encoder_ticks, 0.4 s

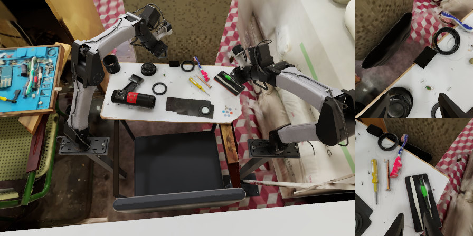R joints 26 71 46 -23 -4 -6, 298 -244 128, 55 36 -75, 55 -84 0, 28. L joints -34 131 122 -59 9 8, 432 90 107, 23 -33 -92, -70 -70 8, 67. Camera -289 -25 908, 43 3 -90, 2 -100 -2
2341,2855,2570,1782,1997,1985,28,1662,3535,3441,1382,2153,2139,67

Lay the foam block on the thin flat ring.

2341,2855,2570,1782,1997,1985,27,1664,3635,3519,1423,2274,2384,68
